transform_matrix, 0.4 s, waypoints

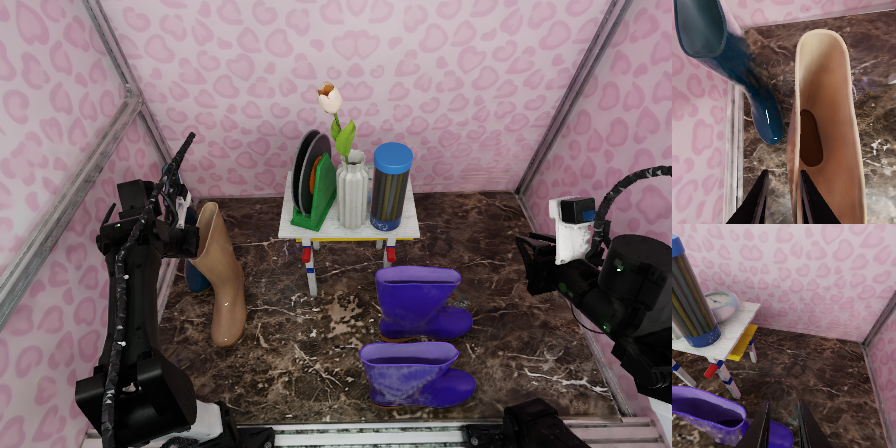R 229 -257 416, 92 19 -34, 20 -98 0, 21. L 358 394 267, 58 5 -82, -4 -100 -9, 25. Camera -119 55 892, 64 1 -77, -1 -100 -2
right matrix: 0.337 0.201 0.920 0.229 0.067 -0.980 0.190 -0.257 0.939 -0.002 -0.344 0.416; gripper: 0.021
left matrix: 0.817 -0.037 0.576 0.358 -0.081 -0.995 0.050 0.394 0.571 -0.088 -0.816 0.267; gripper: 0.025

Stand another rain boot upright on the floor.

right matrix: 0.337 0.201 0.920 0.229 0.067 -0.980 0.189 -0.257 0.939 -0.002 -0.343 0.415; gripper: 0.022
left matrix: 0.855 -0.057 0.516 0.360 -0.084 -0.996 0.029 0.389 0.512 -0.068 -0.856 0.240; gripper: 0.000
